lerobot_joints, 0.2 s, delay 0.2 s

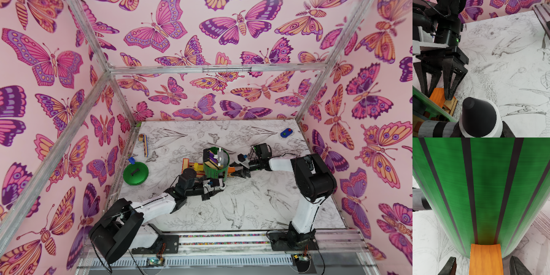R joints 15 111 54 -2 -63 -56, 328 -65 62, 0 93 -38, 100 -1 -1, 49. L joints -38 77 24 27 36 30, 208 9 125, 20 -92 -34, -97 -12 -23, 31. Camera -105 73 888, 62 0 -78, -2 -100 -1
{"right_j1.pos": 14.6, "right_j2.pos": 111.0, "right_j3.pos": 54.2, "right_j4.pos": -1.7, "right_j5.pos": -63.3, "right_j6.pos": -55.7, "right_grip.pos": 52, "left_j1.pos": -38.4, "left_j2.pos": 76.9, "left_j3.pos": 24.5, "left_j4.pos": 27.1, "left_j5.pos": 36.4, "left_j6.pos": 30.0, "left_grip.pos": 33}

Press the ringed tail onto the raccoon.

{"right_j1.pos": 14.6, "right_j2.pos": 111.2, "right_j3.pos": 54.4, "right_j4.pos": -1.7, "right_j5.pos": -63.6, "right_j6.pos": -55.7, "right_grip.pos": 53, "left_j1.pos": -39.5, "left_j2.pos": 74.4, "left_j3.pos": 23.9, "left_j4.pos": 23.9, "left_j5.pos": 35.7, "left_j6.pos": 31.7, "left_grip.pos": 0}
